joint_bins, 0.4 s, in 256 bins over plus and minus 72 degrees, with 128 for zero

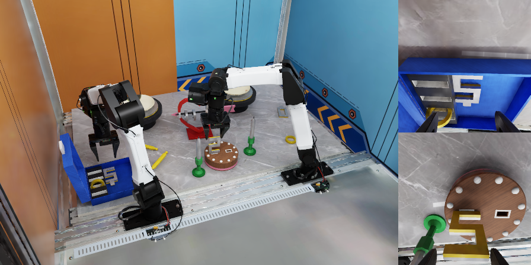R joints 59 109 99 -77 0 67, 193 11 127, 2 2 -100, -14 -99 -3, 55. L joints 18 106 80 -77 -7 16, 267 418 77, -24 4 -97, 4 -100 -5, 60. Camera -760 404 920, 75 -26 -60, -33 -94 0

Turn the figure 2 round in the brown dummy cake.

128 128 128 128 128 128 145 128 128 128 128 128 128 162
